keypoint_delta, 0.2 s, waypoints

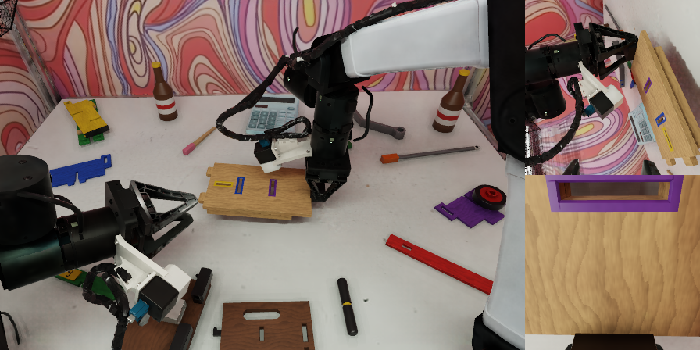R 92 430 432, -4 100 0, 9 0 100, 40. L -110 332 296, 78 28 57, -34 94 -1, 37. Camera 495, -2 68 74, 100 3 0

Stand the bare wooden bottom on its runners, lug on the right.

R497519502516500543509499463 L500500500498504500501496500
